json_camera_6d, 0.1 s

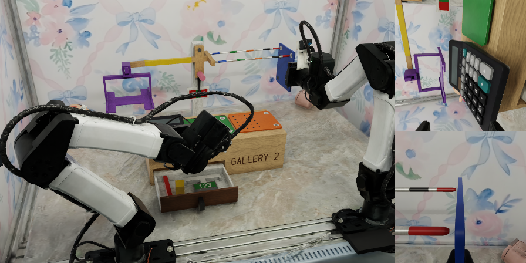R 312 -218 1311, -23 -51 83, 97 -12 20, 5. L -47 17 1013, -22 -23 95, 10 96 26, 49. Camera 701, 0 -87 -49
{"right": {"position": [0.312, -0.218, 1.311], "rotation": [0.005, -0.852, -0.523, 0.973, -0.116, 0.197], "gripper": 0.005}, "left": {"position": [-0.047, 0.017, 1.013], "rotation": [0.971, -0.147, 0.188, 0.096, 0.962, 0.257], "gripper": 0.049}}

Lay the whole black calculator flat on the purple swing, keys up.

{"right": {"position": [0.312, -0.218, 1.311], "rotation": [0.005, -0.852, -0.524, 0.973, -0.116, 0.197], "gripper": 0.000}, "left": {"position": [-0.053, 0.029, 1.015], "rotation": [0.968, -0.115, 0.224, 0.059, 0.968, 0.243], "gripper": 0.050}}
